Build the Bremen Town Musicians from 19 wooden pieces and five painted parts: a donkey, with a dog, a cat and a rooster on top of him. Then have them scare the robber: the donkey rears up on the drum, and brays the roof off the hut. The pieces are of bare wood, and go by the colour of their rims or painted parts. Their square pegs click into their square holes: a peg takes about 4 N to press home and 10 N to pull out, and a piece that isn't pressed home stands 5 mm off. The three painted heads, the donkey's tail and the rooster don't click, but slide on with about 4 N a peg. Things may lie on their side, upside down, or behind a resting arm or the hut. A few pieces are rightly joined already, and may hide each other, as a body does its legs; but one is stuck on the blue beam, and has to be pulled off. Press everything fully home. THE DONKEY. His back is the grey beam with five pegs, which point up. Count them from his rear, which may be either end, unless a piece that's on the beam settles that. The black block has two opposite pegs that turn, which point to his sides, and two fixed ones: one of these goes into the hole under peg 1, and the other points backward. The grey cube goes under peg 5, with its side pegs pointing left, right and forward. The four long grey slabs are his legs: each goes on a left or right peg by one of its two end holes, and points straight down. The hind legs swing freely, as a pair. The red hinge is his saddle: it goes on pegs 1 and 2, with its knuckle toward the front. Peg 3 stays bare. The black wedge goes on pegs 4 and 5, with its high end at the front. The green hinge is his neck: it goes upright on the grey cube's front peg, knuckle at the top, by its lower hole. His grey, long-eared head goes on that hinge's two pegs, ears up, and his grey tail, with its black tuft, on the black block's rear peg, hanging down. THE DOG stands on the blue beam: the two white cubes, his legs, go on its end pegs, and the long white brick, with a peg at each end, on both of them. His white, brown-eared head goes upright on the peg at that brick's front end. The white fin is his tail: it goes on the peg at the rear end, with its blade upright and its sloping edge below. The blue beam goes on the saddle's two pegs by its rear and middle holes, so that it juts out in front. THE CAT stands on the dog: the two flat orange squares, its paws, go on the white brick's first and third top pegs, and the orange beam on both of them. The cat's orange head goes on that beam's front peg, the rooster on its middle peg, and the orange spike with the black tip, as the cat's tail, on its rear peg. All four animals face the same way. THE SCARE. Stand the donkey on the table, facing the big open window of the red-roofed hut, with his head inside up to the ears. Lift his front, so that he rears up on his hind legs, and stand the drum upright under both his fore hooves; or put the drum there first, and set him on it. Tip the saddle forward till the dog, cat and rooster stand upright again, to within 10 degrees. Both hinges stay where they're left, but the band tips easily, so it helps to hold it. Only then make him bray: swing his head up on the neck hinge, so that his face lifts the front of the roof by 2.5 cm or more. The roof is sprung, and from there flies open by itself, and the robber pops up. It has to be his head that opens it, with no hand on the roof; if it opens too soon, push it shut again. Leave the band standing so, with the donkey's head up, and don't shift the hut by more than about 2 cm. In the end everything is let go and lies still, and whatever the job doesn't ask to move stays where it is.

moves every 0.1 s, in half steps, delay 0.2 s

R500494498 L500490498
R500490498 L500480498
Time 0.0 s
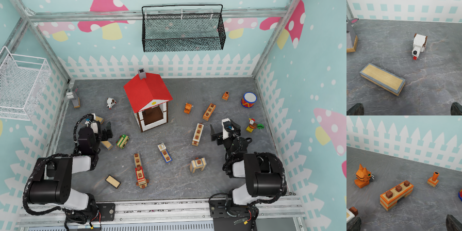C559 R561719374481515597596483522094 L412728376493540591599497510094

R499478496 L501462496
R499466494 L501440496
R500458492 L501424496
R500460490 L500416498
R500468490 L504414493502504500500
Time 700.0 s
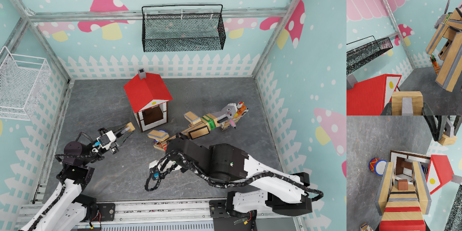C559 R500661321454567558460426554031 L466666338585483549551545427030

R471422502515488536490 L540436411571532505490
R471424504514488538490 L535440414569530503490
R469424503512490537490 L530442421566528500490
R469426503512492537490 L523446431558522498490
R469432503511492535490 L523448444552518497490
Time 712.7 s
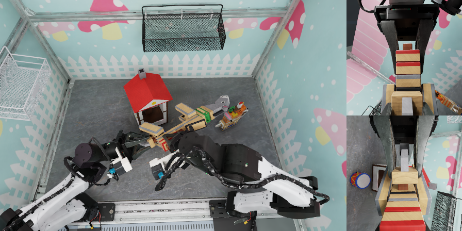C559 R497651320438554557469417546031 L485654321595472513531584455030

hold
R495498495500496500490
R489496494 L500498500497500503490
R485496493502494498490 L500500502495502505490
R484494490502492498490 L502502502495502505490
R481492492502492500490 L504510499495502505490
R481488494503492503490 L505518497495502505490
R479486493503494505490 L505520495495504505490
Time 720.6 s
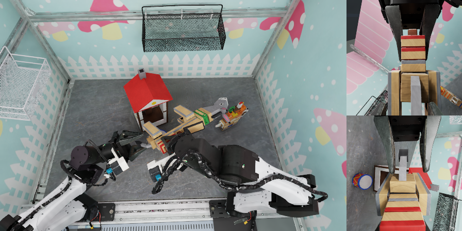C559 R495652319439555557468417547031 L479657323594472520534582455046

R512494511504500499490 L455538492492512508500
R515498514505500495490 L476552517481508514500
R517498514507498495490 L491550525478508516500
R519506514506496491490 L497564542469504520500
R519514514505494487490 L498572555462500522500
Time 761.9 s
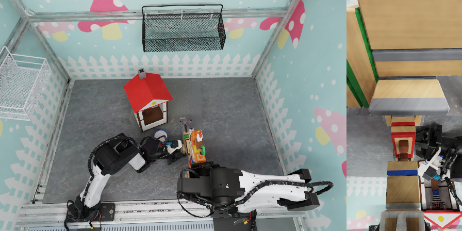C559 R526686314490572568401501485031 L522738345597518514515499401030

L498508498
L498508498
R501506504502500498490 L498508498
R502514509505500497490 L498508498
R502520509 L498508498
R501522506 L498508498
R499512504 L498508498
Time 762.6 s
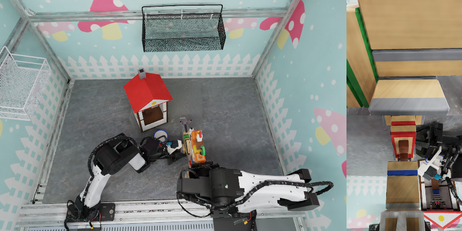C559 R527688314491571569401501485031 L522738345597518514515499401030

R499512506 L498508498
R499512506 L498508498
R501512504 L498508498
R499510504 L498508498
R499510504 L498508498
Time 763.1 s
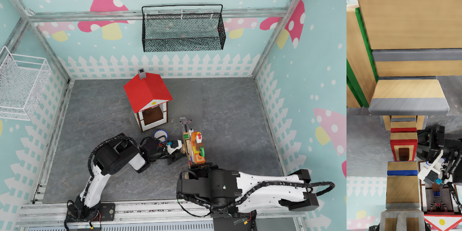C559 R526690315490571570401501485031 L522738345597518514515499401030

R498510500 L498506498
R499508496498498500490 L498508498
R499504496 L498508498
R498504498 L498508498
R500504498 L498508498
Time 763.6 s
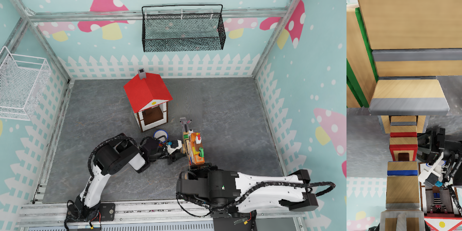C559 R526692315490571570401501485031 L522738345597518514515499401030

R500504498 L498508498
R500504498 L498508498
R500504498 L498508498
R500504498 L498508498
R500504498 L498508498
L498508498
L498508498
L498508498
R498504498 L498508498
R497506497497500497490 L498508498
R497508497 L498508498
R497508497 L498508498
R495510497497500495490 L498508498
R495510497497500493490 L498506498
R494512499497500493490 L498506498
R495512497497500493490 L498508498
R495514497495500493490 L498508498
R495514497496500491490 L498508498
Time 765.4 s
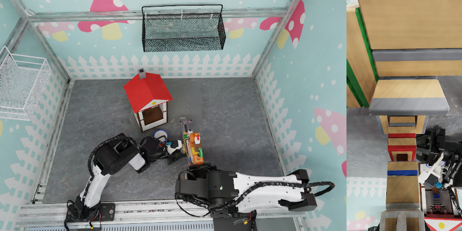C559 R526693315491571570401502485031 L522738345597518514515499401030

R497514495493500492490 L498508498
R497512493493500494490 L498508498
R498512491493498494490 L498508498
R498512491493498494490 L498508498
R498512491493500494490 L498508498
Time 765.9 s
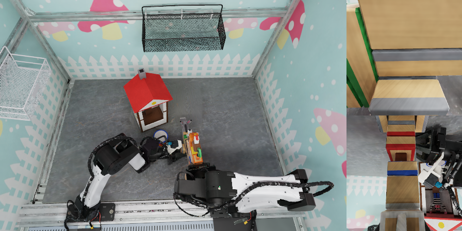C559 R525693315492570571401503485031 L522738345597518514515499401030

R499512494493500494490 L498508498
R499512494493500494490 L498508498
R499512494493500494490 L498506498
R498512491493500494490 L498506498
R498512491493500494490 L498508498
R499512494493500494490 L498508498
R499512494493500496490 L498506498
R499512494493500496490 L498508498
R499512494489498494490 L498508498
R499510494487498493490 L498508498
R499508496485498493490 L498508498
R498506498484496490490 L498508498
R502508490484496490490 L498506498
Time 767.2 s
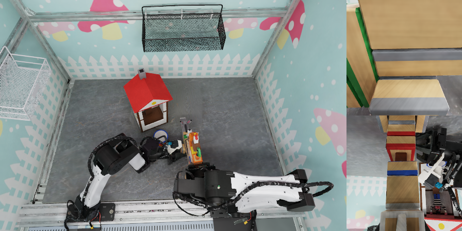C559 R525693316493571570401504486031 L522738345597518515515499401030

R507510485486494489490 L498506498
R508510481488496489490 L498508498
R511510480490496490490 L498508498
R513512478488496489490 L498508498
R513512476488496489490 L498508498
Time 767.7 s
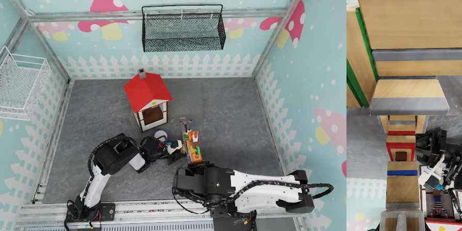C559 R525693316494573568401505486031 L522738345597518515515499401030

R519514480488498489490 L498508498
R523514480488498487490 L498508498
R530516484487498483490 L498508498
R536520483488498481490 L498508498
R536520483488498481490 L498506498
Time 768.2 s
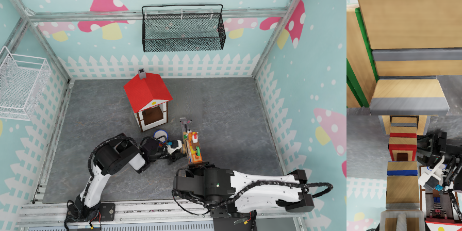C559 R525693315494573568401506485031 L522738345597518515515500401030

R536520485490498479490 L498508498
R536520485490498479490 L498508498
R530520486493498486490 L498506498
R525520487495498493490 L498508498
R525522487498498498490 L498508498
